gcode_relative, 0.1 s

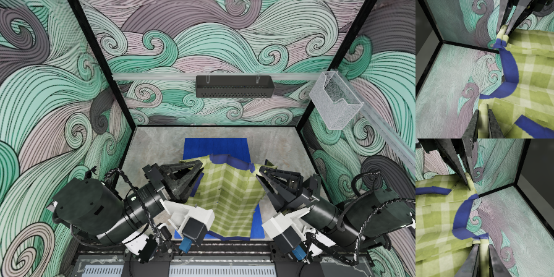R 52 -55 573, 55 81 23, 9 -33 94, 11. L 59 80 586, 63 -78 5, -10 -15 -98, 11. Camera -135 57 899, 65 0 -76, 0 -100 0

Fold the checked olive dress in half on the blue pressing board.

T1 G91 G1 X-2.3 Y0.2 Z0.9 A0.0 B-0.2 C-0.1 S0.0
T2 G91 G1 X-2.2 Y0.4 Z0.6 A0.0 B0.0 C0.2 S0.0
